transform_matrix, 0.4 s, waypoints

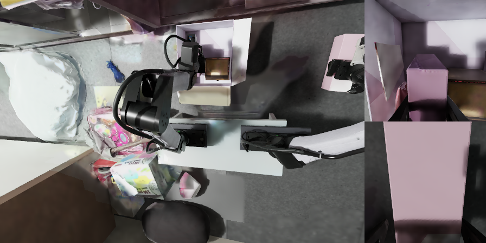R 247 -431 83, 26 -3 -97, -13 -99 -1, 92. L 306 141 149, 29 8 -95, -4 -99 -10, 42. Camera 266 -65 987, -27 31 -91, -6 -95 -30
right matrix: 0.957 -0.130 0.259 0.247 -0.127 -0.992 -0.028 -0.431 0.261 -0.006 -0.965 0.083; gripper: 0.092
left matrix: 0.956 -0.036 0.292 0.306 -0.063 -0.994 0.084 0.141 0.287 -0.099 -0.953 0.149; gripper: 0.042

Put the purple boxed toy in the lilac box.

right matrix: 0.957 -0.122 0.265 0.250 -0.117 -0.993 -0.032 -0.435 0.267 0.000 -0.964 0.083
left matrix: 0.970 -0.042 0.239 0.276 -0.065 -0.994 0.091 0.150 0.234 -0.104 -0.967 0.112; gripper: 0.036
